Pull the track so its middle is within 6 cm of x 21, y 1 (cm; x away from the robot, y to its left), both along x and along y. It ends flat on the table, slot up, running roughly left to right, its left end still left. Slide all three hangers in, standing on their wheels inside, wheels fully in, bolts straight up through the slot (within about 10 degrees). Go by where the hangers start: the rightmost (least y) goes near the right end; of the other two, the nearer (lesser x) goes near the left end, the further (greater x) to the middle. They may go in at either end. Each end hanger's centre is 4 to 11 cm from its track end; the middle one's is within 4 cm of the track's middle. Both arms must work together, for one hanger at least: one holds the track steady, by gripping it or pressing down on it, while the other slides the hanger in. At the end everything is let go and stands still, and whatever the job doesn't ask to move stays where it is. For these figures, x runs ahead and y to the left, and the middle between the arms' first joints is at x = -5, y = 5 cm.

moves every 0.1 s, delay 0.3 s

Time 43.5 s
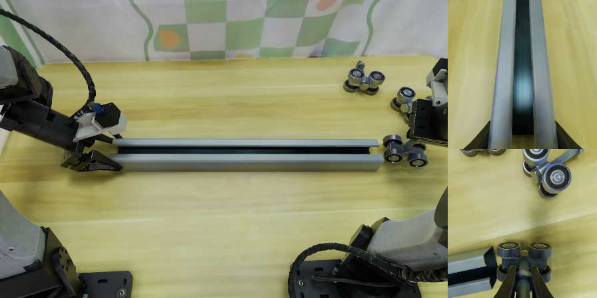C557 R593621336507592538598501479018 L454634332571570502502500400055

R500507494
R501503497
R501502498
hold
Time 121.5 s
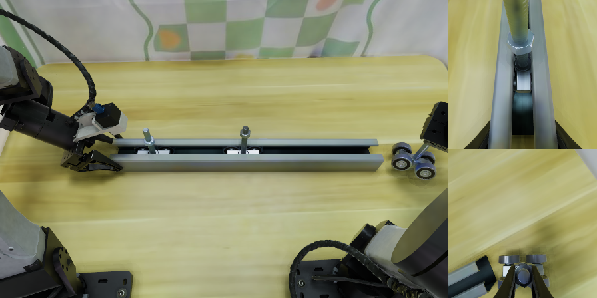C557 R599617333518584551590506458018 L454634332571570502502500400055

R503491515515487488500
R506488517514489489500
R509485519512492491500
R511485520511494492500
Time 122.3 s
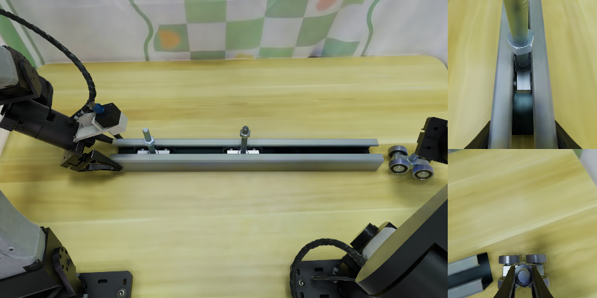C557 R597618332517577562595502470018 L454634332571570502502500400055

R509491513506498495500
R508492510505499496500
R506493507504499497500
R505495504502500498500
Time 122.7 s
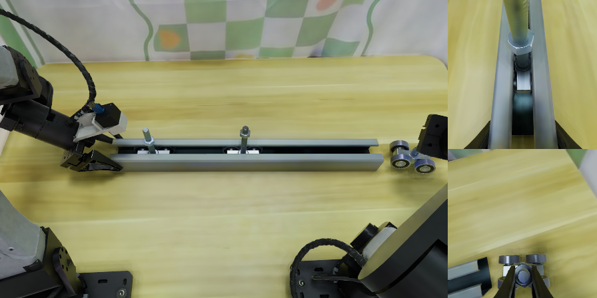C557 R598616335517574565596501473018 L454634332571570502502500400055

R503496502
R502498500
R502498500
R502498500
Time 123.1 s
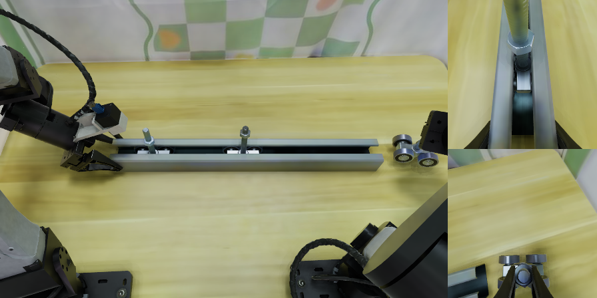C557 R599615336518571568597500474018 L454634332571570502502500400055

R502498500
R502498500
R502498500
R502498500
R501498500
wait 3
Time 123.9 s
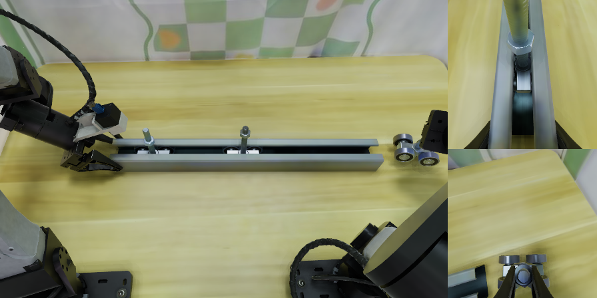C557 R599615337519571568597500474018 L454634332571570502502500400055

hold
hold
hold
hold
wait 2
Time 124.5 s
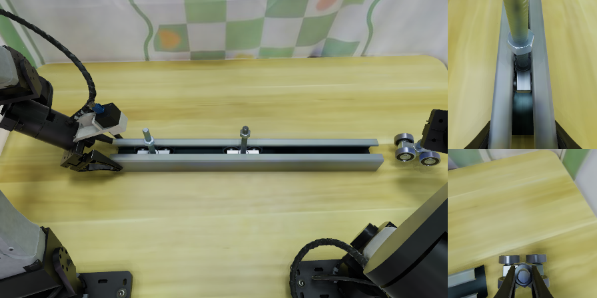C557 R599615336519571568597499474018 L454634332571570502502500400055

hold
R496502499
R493504497
R491505496
R488508495
R485512494
R485514494
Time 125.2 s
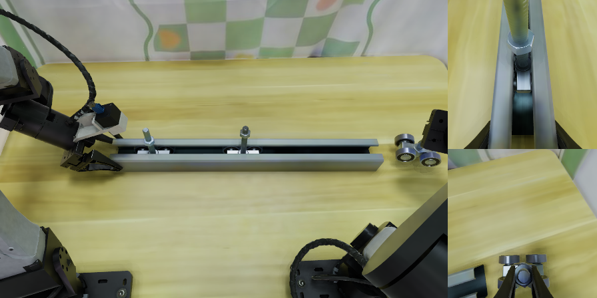C557 R599614336520571567596499473018 L454634332571570502502500400055

R486514494
R488512495
R490511496
R493510497
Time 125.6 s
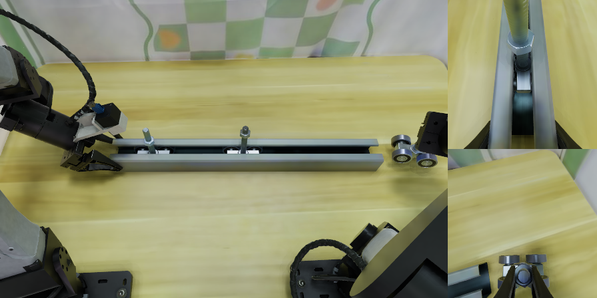C557 R597615335520571568596499473018 L454634332571570502502500400055

R494509497
R494509497
R494509497
R495508498
